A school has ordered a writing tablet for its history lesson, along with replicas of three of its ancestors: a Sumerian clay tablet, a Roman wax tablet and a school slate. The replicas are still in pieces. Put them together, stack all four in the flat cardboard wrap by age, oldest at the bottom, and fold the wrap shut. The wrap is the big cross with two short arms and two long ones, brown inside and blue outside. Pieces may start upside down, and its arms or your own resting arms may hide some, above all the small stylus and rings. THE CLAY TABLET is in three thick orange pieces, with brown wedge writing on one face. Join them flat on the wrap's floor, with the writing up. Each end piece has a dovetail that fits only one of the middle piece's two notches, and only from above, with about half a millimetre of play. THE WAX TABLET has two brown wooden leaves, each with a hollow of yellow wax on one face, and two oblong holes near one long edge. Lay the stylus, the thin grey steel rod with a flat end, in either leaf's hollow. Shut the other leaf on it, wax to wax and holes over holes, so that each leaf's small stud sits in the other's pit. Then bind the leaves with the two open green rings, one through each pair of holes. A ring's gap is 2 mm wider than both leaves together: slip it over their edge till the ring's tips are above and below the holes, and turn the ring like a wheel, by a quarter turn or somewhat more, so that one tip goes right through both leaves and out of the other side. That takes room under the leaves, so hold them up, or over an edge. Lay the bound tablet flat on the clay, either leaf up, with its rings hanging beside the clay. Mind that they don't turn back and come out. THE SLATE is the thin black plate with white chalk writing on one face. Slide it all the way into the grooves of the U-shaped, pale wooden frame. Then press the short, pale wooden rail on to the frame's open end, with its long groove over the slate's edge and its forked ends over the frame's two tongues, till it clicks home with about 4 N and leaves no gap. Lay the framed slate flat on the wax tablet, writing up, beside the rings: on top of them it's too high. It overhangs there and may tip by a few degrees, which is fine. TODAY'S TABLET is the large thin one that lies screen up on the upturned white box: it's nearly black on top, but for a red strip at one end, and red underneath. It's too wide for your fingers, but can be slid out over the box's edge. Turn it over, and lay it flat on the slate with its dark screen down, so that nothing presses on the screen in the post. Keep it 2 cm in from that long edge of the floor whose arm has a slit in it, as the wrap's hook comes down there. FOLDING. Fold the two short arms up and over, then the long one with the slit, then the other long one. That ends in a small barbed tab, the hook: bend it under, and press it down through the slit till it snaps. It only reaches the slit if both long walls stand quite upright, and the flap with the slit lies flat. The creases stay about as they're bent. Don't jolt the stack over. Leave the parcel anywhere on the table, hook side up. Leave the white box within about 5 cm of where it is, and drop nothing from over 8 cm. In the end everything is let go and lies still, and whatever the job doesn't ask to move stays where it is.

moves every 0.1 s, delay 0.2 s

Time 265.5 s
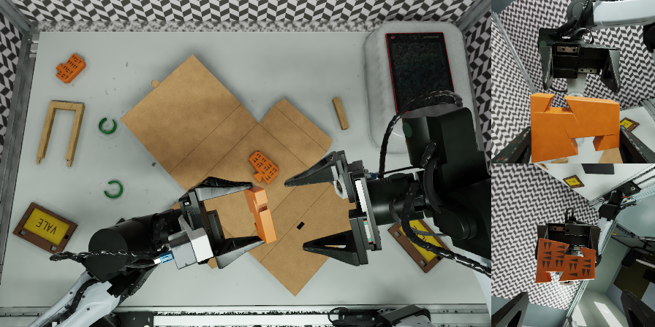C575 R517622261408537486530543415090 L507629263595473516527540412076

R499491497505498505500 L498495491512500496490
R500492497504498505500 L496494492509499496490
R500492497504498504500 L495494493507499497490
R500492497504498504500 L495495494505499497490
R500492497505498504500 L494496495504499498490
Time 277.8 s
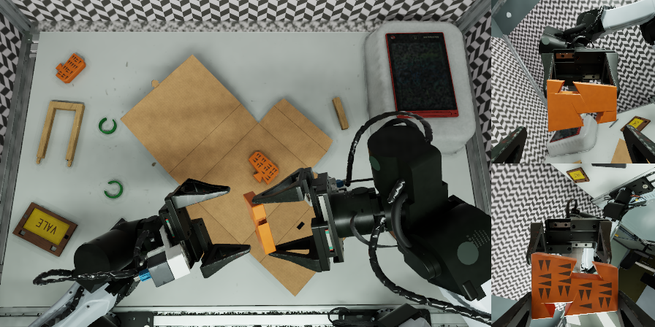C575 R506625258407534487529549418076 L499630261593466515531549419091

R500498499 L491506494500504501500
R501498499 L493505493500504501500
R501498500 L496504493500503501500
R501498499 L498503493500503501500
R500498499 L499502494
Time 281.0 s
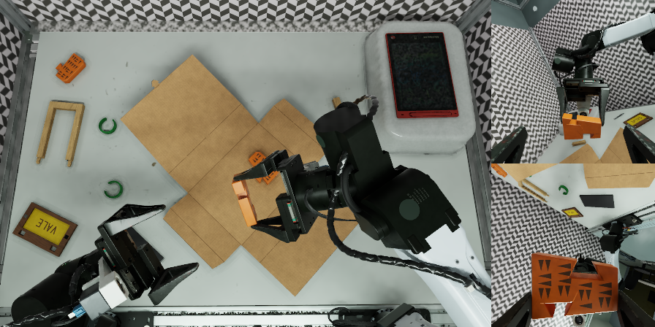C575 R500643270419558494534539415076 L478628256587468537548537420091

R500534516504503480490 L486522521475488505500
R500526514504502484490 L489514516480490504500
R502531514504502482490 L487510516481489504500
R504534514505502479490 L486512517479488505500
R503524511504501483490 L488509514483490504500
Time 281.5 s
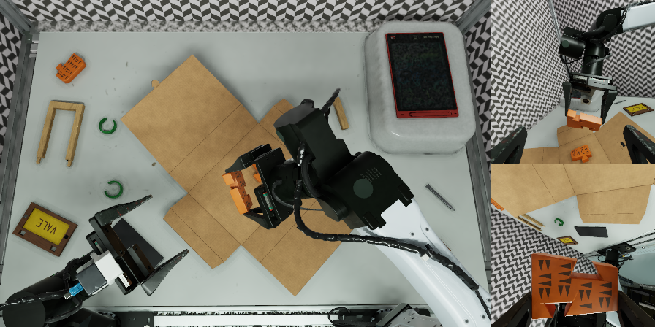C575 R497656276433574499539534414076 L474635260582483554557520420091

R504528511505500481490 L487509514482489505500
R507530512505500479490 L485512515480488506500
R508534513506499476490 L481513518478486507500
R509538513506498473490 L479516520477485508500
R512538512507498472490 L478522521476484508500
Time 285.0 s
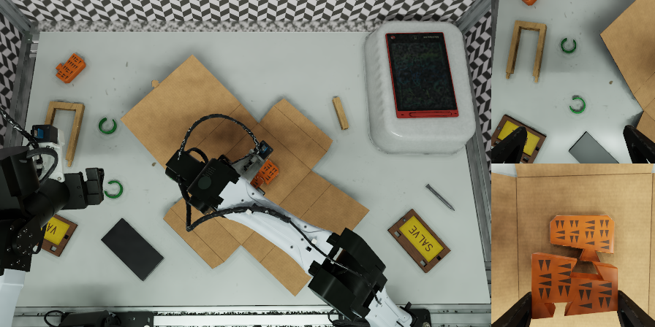C575 R501704290526591532574503433076 L421671286498584554600499506091

R506502499499500497490 L499495502
R505502499 L499495502
R504501499 L499495502
R504501499 L499496502
R504501499
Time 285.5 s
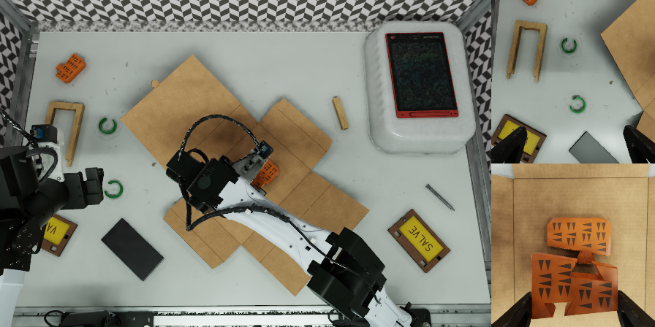C575 R502704290527591532574502433076 L421670287497584554600499506091

R504501499
R504501499
R504501499
R503500499
R502500500
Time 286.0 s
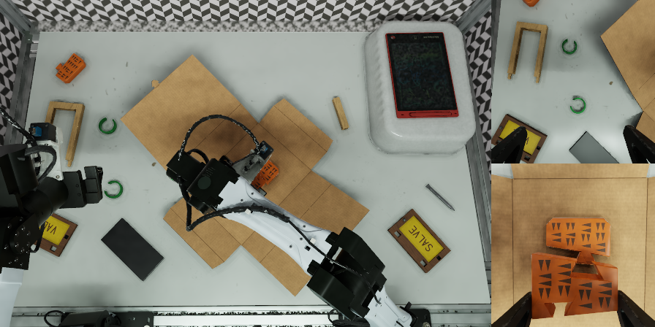C575 R502704290528591532574501433076 L421669287497585553600499506091

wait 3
R502502501
R504505502
R504507502
R502509503500501500490
R498506504
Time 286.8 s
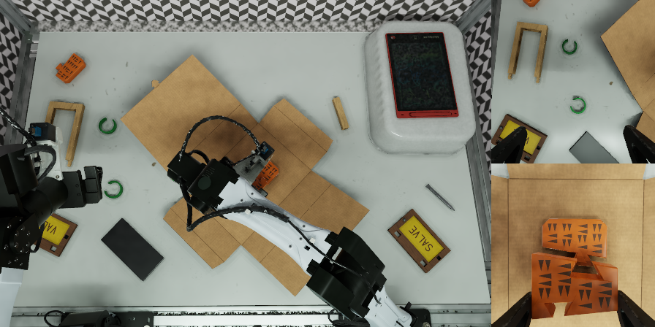C575 R504706289530590531575498433076 L420669287497585553600499506091

R498506505
R498507504
R498507504
R498507505
R496506506
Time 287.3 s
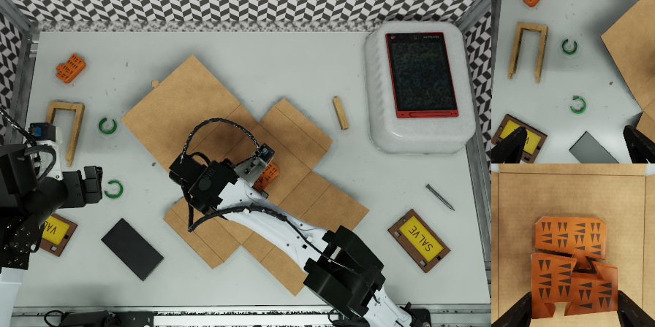C575 R504708289530590531575498433076 L420669287497585553600499506091

R497504503
R497504500
R499504502
R501504504
R499504503
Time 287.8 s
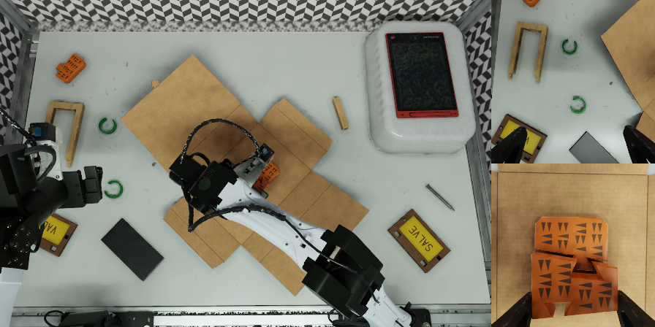C575 R504708290531590532575498433076 L420669287497585553600499506091

R496504500
R496503500
R496503500
R497503500
R497503500
R497503500
R497503500
R496503500
R496503500
R497503500
R497502499
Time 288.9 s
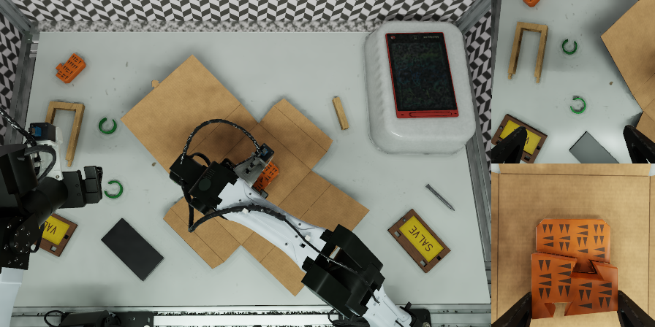C575 R504709290530590532575499433077 L420669287497585553600499506091

R497502499
R497501499
R498502500
R498502499
R497502499
R498501499
R498501499
R498501499
R498501499
R499504500
R500506501
R501506501
R501507502
R502508503
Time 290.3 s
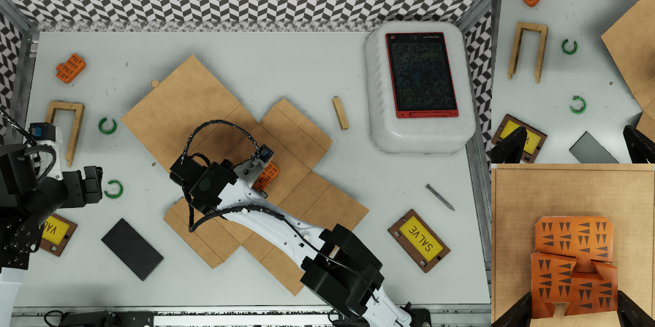C575 R503710290530590532575499433077 L420669287497585553600499506091

R501506503
R501504503
R500502502
R501501502
R501501502
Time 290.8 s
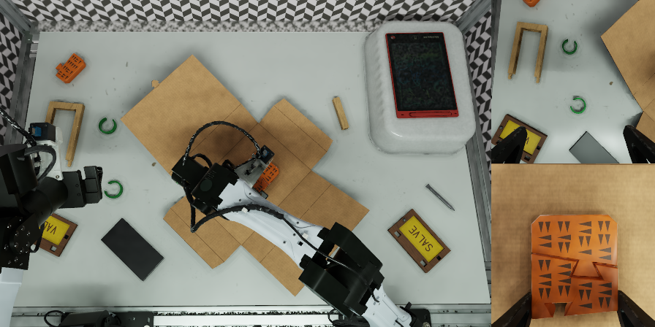C575 R504712290529590532574499433077 L420669287497585553600499506091

R501501502
hold
R501501502
R501501502
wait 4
R501500500500499500515
R500500500500499500515
R500500500500499500512
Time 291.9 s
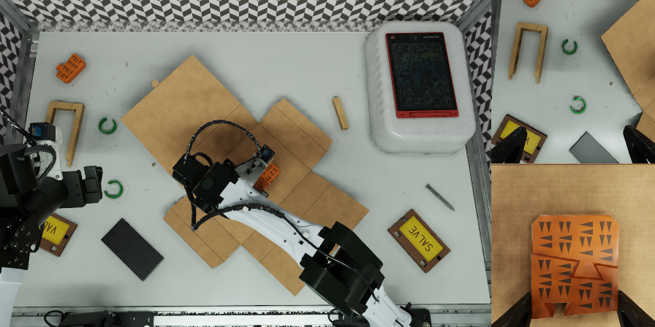C575 R504712291529590532574500433078 L420669287497584553600499506091

hold
hold
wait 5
R497492496 L495501515501496501500
R494484493 L490501529502492502500
R491477491 L486501541502488503500
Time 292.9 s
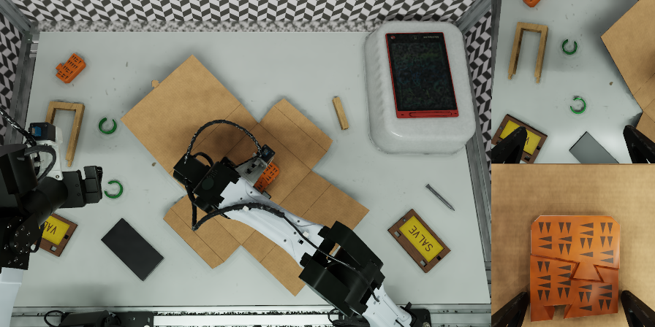C575 R504713291529590532574499433090 L420669287497584554600499507091

R492477493 L489500531502490503500
R490474490 L488500532504489503500
R492472488 L489500534504488504500
R491466487 L487502542504486504500
R492471489 L490503532503489503500
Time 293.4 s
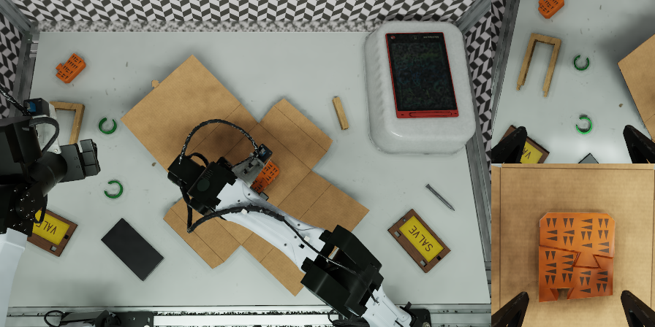C575 R502707289529590532575499434090 L415670301487583554598503520091

R497481490 L489505530504488503500
R501490492 L489505532505487504500
R501493494 L488507542506485504500
R499493496 L491507532505489503500
R499493496 L491509531505488503500
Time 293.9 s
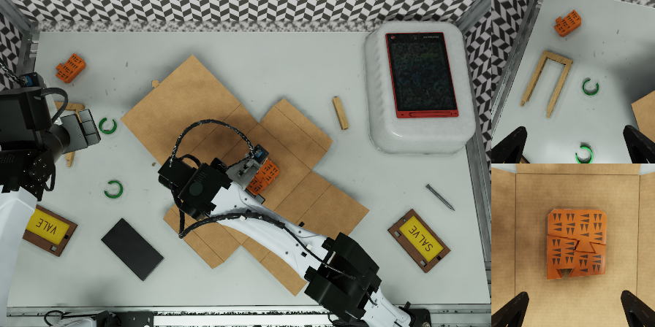C575 R500702287529590532575499434090 L410673315476581554594505534091

R498493496 L490508532506487504500
R498493497 L489511541507485504500
R498493497 L492511530505488504500
R498493497 L492514528505488504500
R498493497 L492514529507487504500
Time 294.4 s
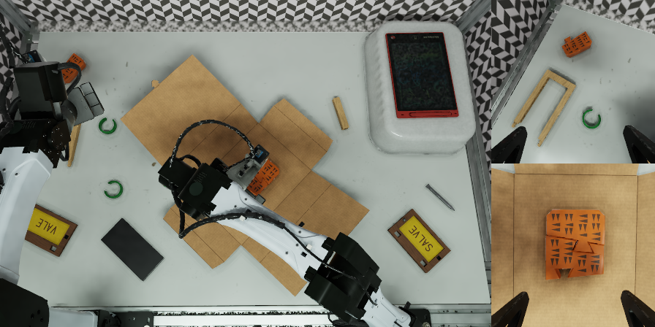C575 R500702287529590532575499434090 L407679329465577554588506547091

R498493497 L491517538508485504500
R498493497 L494516527506488503500
R498494498 L494519525506487504500
R498496498 L494520526508486504500
R499496499 L493524534510484505500
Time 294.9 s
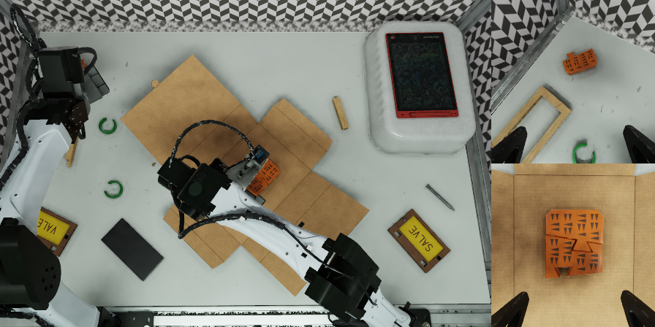C575 R500701287530590531574499433090 L404686339455572553580506559091

R498496499 L495521524507488504500
R498496500 L495524520507488504500
R498496500 L495521519508488504500
R498497500 L495521522509487504500
R499497499 L496524519507489504500
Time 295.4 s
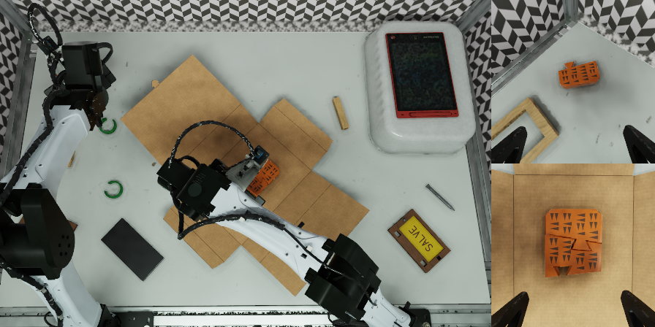C575 R500701286530590531574499433090 L401694350445565552571503571091

R499497499 L498518510504491503500
R499497499 L495513507503494503500
R499498499 L493508506502495503500
R499497499 L493509506502496502500
R499497499 L493513504500497502500
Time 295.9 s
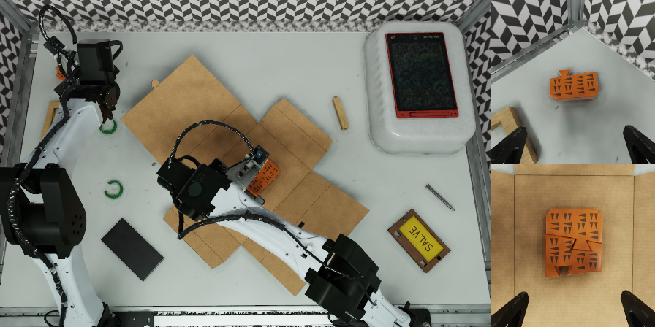C575 R500701286530590531574499433090 L400700356439561551564499577091

R499497499 L493515502499498502500
R499497500 L492515502499497502500
R499497500 L491513502499497502500
R499497500 L491513503498497502500
R499498500 L493511501498498502500
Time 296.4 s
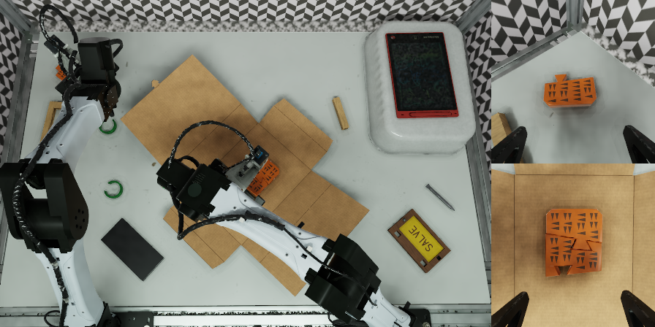C575 R500701286530590531574499433090 L398702358439559552563498578091

R499497500 L495510499498498502500
R499498500 L496510496497498502500
R499498500 L497510496497499502500
R499498500 L497510496497499502500
R499498500 L497510496497499502500
R499498500 L497510496497499502500
R499498500 L497511495497499502500
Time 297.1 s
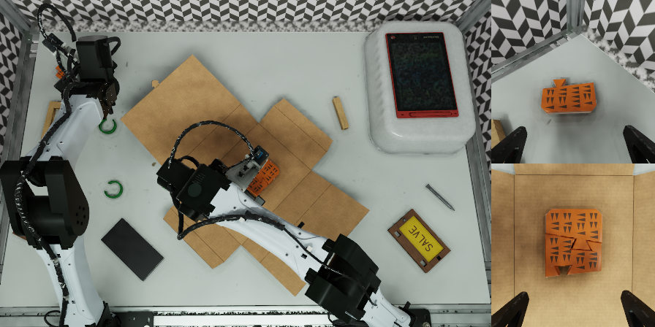C575 R500701286530590531574499433090 L397702360438559552563497578091

R499498500 L498510495497499502500
R499498500 L498511495497499502500
R499498500 L498511495496499502500
R499498500 L498511495496499502500
R500498500 L498512495496499502500
R500498500 L498511495496499501500
R500498501 L499511495496499501500
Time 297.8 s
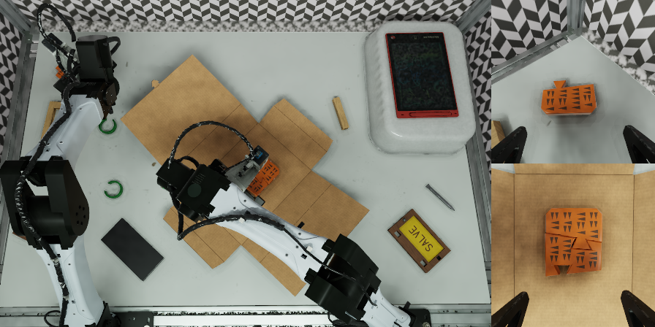C575 R500701286530590531574499433090 L397702360438558552562496578091

L498510495496499501500
L498510495496499502500
L498510495496499502500
L492514499496498501500
L486517504496497501500
L483520506496497501500
L483522505496498501500
L487521503495499501500
